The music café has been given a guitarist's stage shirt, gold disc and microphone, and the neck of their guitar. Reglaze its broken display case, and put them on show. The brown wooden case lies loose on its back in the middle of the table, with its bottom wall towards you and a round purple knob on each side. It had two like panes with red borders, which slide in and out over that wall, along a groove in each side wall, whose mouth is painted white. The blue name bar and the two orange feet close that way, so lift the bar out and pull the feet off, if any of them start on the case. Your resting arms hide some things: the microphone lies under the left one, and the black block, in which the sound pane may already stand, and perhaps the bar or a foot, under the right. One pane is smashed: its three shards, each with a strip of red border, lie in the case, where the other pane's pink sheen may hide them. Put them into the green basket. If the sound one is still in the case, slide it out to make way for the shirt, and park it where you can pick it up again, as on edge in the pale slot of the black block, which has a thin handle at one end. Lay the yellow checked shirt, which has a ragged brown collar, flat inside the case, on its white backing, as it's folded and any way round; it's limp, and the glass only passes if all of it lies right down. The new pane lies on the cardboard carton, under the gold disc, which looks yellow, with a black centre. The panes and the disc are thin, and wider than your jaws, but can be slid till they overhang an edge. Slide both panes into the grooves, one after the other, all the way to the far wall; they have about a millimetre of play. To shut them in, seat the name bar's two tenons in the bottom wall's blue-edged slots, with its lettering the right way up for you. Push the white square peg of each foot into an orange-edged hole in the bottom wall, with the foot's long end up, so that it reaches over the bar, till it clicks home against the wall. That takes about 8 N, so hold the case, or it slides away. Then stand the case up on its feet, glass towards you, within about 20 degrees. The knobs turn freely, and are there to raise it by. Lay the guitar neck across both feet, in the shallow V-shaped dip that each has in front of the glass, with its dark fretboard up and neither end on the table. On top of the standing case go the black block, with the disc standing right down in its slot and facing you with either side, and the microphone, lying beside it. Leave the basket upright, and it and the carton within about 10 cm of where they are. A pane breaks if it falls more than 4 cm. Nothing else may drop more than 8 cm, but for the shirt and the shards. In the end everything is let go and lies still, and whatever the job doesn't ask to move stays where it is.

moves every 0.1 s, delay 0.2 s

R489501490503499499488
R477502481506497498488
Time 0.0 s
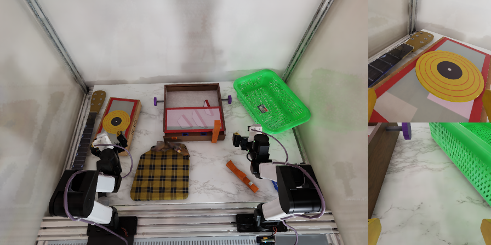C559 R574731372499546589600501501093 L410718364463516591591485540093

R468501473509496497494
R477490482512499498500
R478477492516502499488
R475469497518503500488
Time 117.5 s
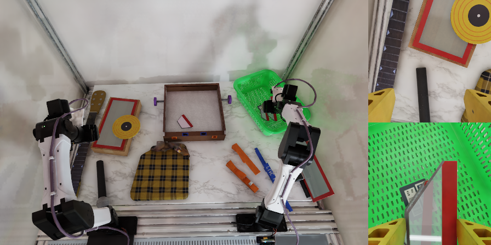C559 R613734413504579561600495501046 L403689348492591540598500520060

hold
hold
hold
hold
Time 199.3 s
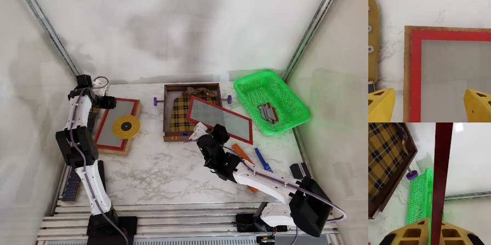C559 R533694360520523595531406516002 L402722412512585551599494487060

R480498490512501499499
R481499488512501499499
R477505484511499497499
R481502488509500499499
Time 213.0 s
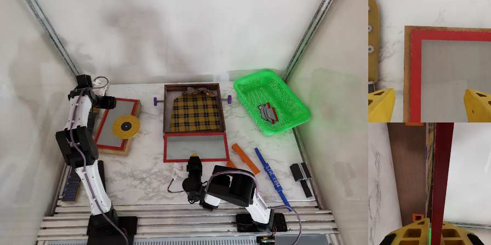C559 R510730345503507600497400507002 L402722412512585551599494487060

hold
hold
hold
hold
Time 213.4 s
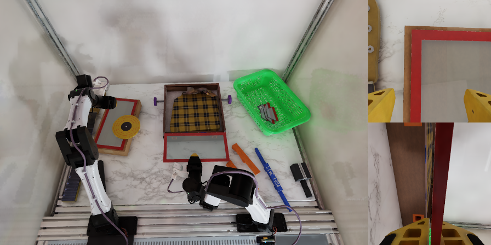C559 R510730345503507600498400507002 L402722412512585551599494487060

R499500500
hold
R499499501
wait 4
R500502500
R500504500500500500499
R500505500
R500506500500500499499
R500503500
hold
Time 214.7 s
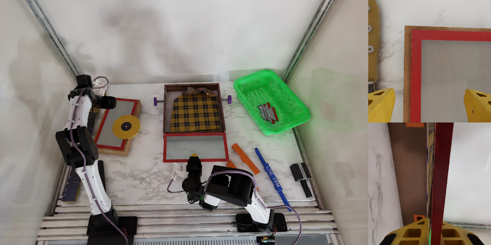C559 R510732346503507600497400507002 L402722412512585551599494487060

R500499500501500501514
R500499500501500500509
R500500500500500500507
hold
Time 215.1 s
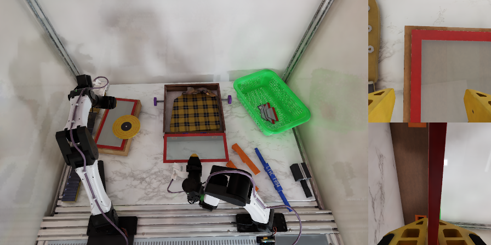C559 R510731346503507600498400507013 L402722412512585551599494487060

R500501501
R499501503
R499501507500499499500
R498502510
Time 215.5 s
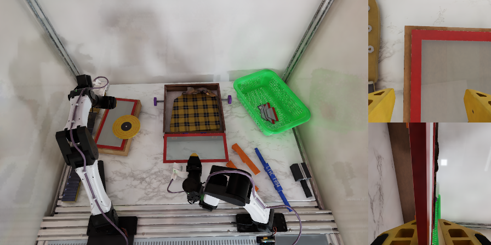C559 R510731346502506600499400506012 L402722412512585551599494487060

R499503512
R498502513
R497501509499497499500
R497501508
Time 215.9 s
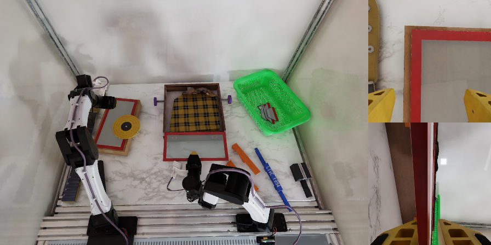C559 R510731349504506600498400506012 L402722412512585551599494487060

R498502509499498499500
R499502509
R499502507
R499503504
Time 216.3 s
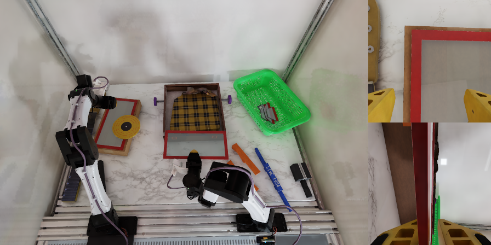C559 R510731350504506600498400506012 L402722412512585551599494487060

R498504502
R498504502
R498504503
R498504504
R498503504499498499494
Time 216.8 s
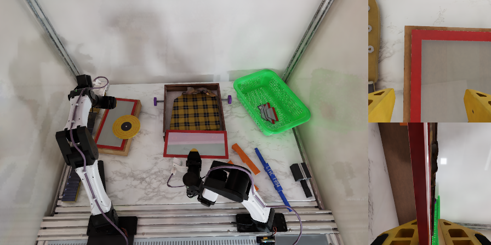C559 R510731351504506600498400506012 L402722412512585551599494487060

R499503503499499499494
R499502502
R499502501
R499502501
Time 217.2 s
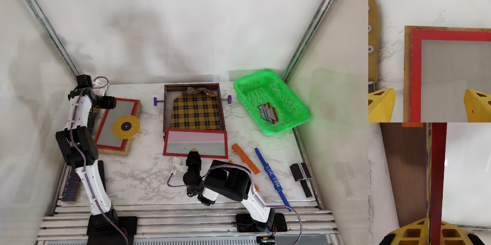C559 R510732352503507600498400507003 L402722412512585551599494487060

R500502501
R500502501
R500502501
R500502500
hold
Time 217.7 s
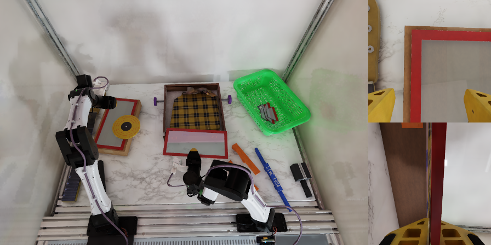C559 R509732353502507600498400507003 L402722412512585551599494487060

hold
hold
hold
hold
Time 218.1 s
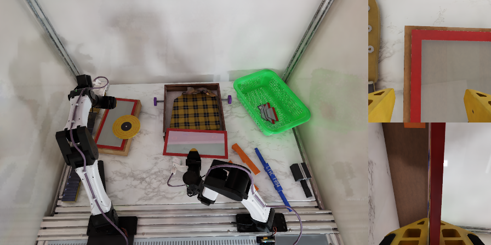C559 R509732353502507600497400507003 L402722412512585551599494487060

R502500494
R503500488500502500500
R504500483
R506499479
R506499477
R508498477500503499500
R509496483501503499500
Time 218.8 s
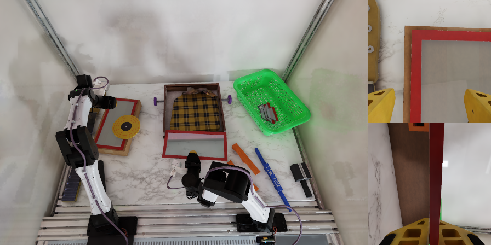C559 R508733349502508600497400508002 L402722412512585551599494487060

R509491487
R508485490501502499500
R507479492501502500496
R507473492501502501500
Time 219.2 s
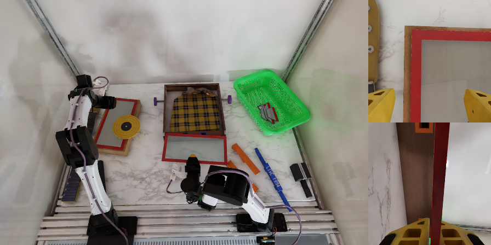C559 R508734346502508600496400508002 L402722412512585551599494487060

R506477494502502502500
R507483494
R508491494
R508492494
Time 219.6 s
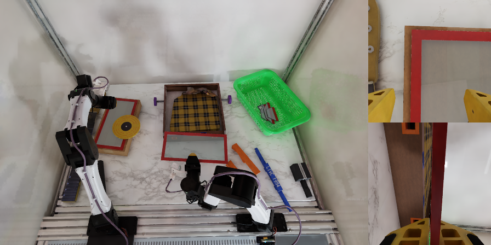C559 R508729345501507600497400507002 L402722412512585551599494487060

R508492494
R508492494
R506492495
R504492497
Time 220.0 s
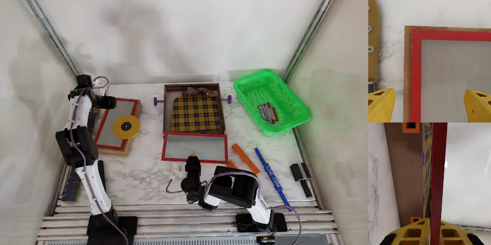C559 R509729345501508600497400508002 L402722412512585551599494487060

R502494499
R502498500
hold
hold
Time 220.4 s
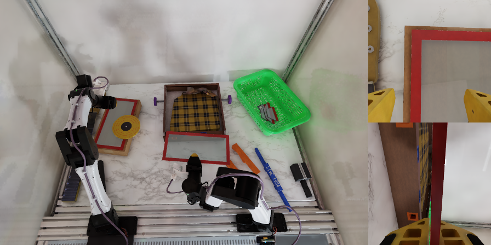C559 R510727344503506600497400506002 L402722412512585551599494487060

hold
hold
R497501503500495502499
R494502505501490503499
R493502505501490504499
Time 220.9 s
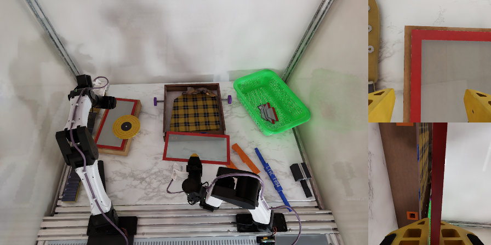C559 R510727344503506600496400507002 L402722412512585551599494487060

R493503505501490503499
R494508505500492502499
R497512505499493500499
R498515506499493498499
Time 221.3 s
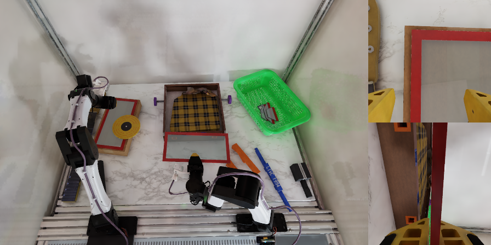C559 R510726344496505600499400505002 L402722412512585551599494487060

R498515505499493498499
R496513504499494499499
R495509503499495500499
R494507502499496501499
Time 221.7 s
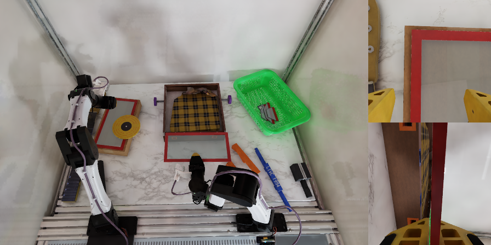C559 R511728345494506600497400506002 L402722412512585551599494487060

R495507502499496501499
R496507502499497501499
R497506502
R498505501
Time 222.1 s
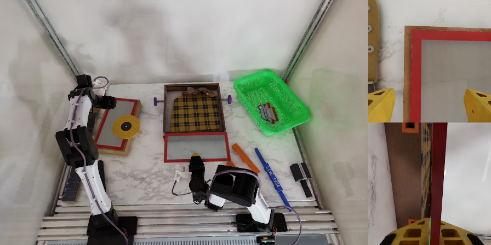C559 R510729345492507599496400507002 L402722412512585551599494487060

R498501501
hold
hold
hold
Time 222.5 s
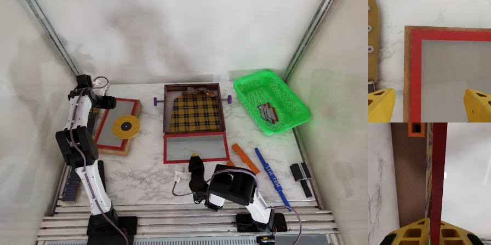C559 R510730345490508599495400507002 L402722412512585551599494487060

hold
R500502501
R501504501
R501504501
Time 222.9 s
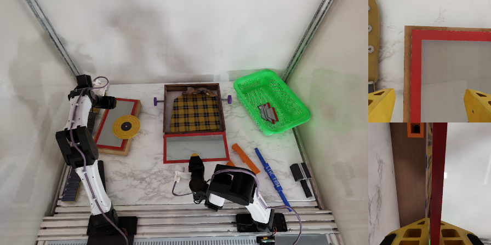C559 R510730346490508599497400507002 L402722412512585551599494487060

hold
R499499501501500500514
R499499501501500500505
R499500500501500499507
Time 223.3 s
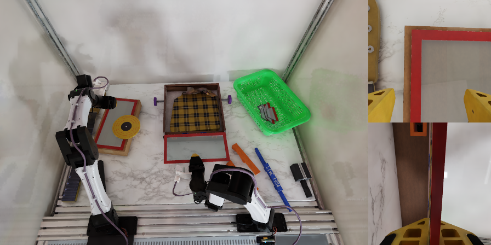C559 R510731346490508599497400507003 L402722412512585551599494487060

R499501500
R499501500500500498505
R498500500
R498500502
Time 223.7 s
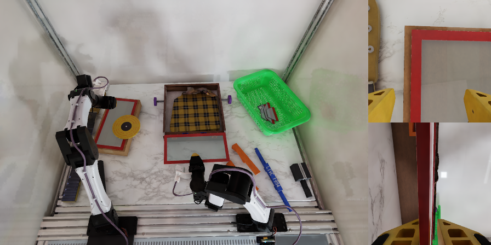C559 R510732346490507599497400507011 L402722412512585551599494487060

R497500505500499499500
R498501508
R498502511
R498503512
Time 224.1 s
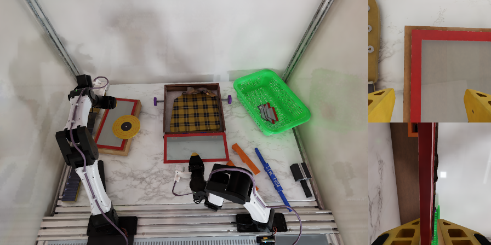C559 R510731347491507599497400506011 L402722412512585551599494487060

R497502511
R498502507
R499502507
R501502508
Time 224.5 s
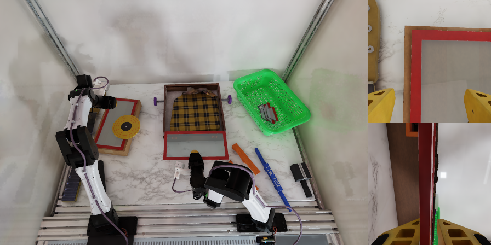C559 R509731350490506599497400506011 L402722412512585551599494487060

R502502508499501499500
R501502506
R500502503
R500503501
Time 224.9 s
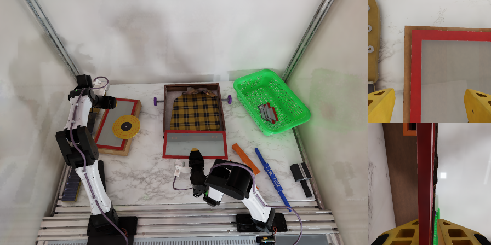C559 R510731352490506599498400506011 L402722412512585551599494487060

R500504501
R500504501
R500504502
R500505503499500498495
R501506503499500498495
R501506502
R501505501
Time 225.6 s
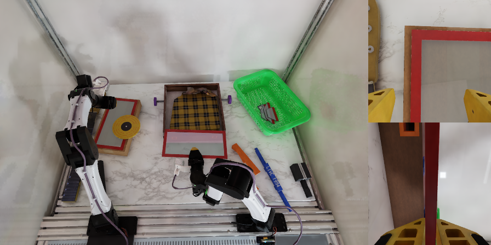C559 R509731353490506599498400506005 L402722412512585551599494487060

R501503501
R501503501
R501503501
R501502501
hold
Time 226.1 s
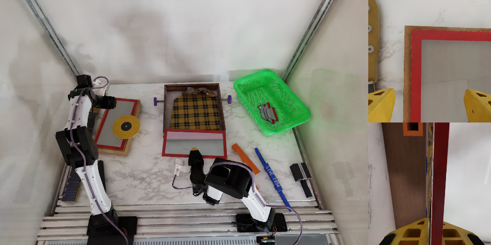C559 R509732353490507599497400506003 L402722412512585551599494487060

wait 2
R502500495500501500500
R503499490500502500500
R503499485
R505500482
R505501478499502499500
R505501477499501498500
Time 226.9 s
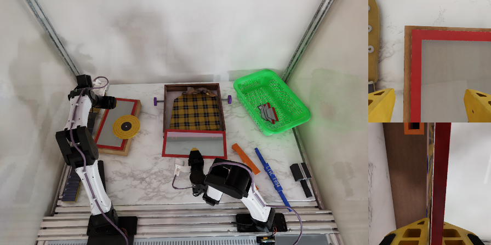C559 R509732352491506599497400506003 L402722412512585551599494487060

R506495483
R505490487
R505483491499500499496
R504479492500500501500
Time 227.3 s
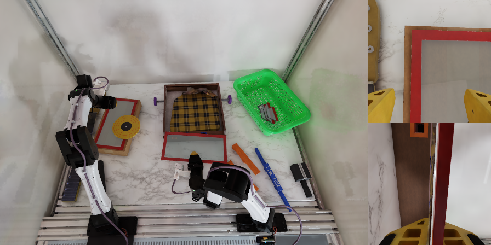C559 R509732348491507599496400507003 L402722412512585551599494487060

R504482493
R503488493
R503493493
R503493493
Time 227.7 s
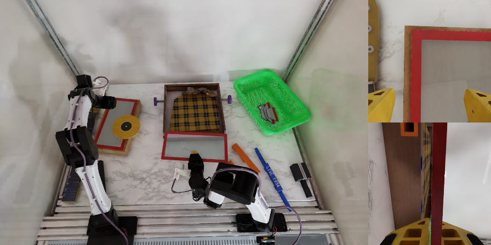C559 R509728348491507599496400507002 L402722412512585551599494487060

R503492493
R503491493
R503491495
R502493498
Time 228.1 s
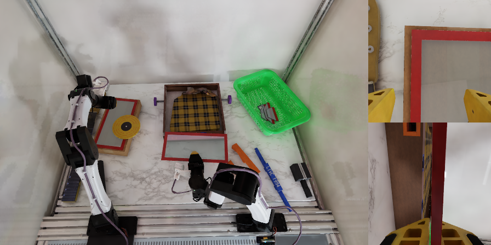C559 R510728347490508599494400507002 L402722412512585551599494487060

R502497499
R502500499
hold
hold
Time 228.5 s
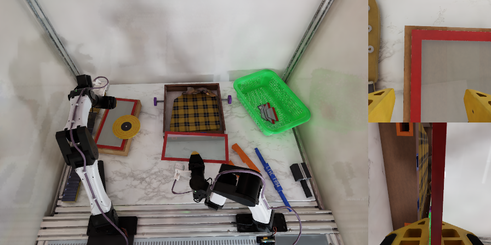C559 R510726346491507599497400506002 L402722412512585551599494487060

hold
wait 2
R498501502500495501500
R496502504501490502500
R497504505501490502500
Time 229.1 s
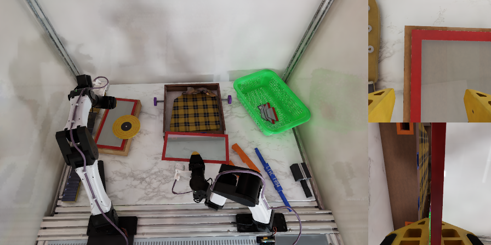C559 R510727346491507599497400507002 L402722412512585551599494487060

R497503506501491502500
R497505506501492501500
R499509505501493499500
R498510504501493498500
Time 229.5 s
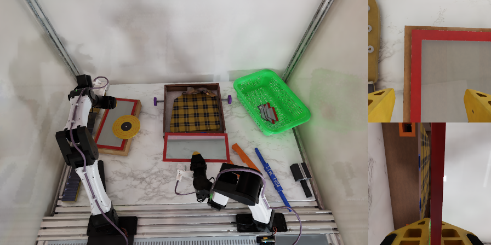C559 R511727346486507599498400507002 L402722412512585551599494487060

R497508503501494498500
R496506502501495499500
R496505502501496500500
R497505502501497500500
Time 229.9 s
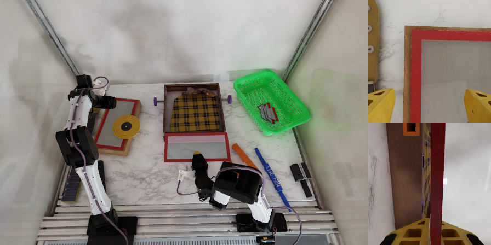C559 R512729347483508598496400508002 L402722412512585551599494487060

R498503502502497500500
R498498501502498502500
R498494501503498503500
R498494500503499503500
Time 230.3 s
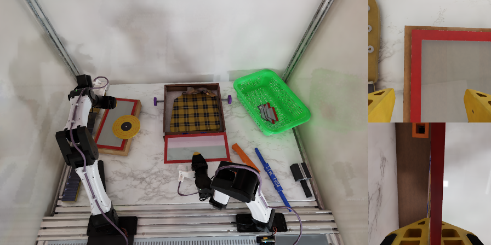C559 R512731348481510598494401509002 L402722412512585551599494487060

R498494500503499503500
R498494500502499503500
R498494500502499503500
R498494500502499503500
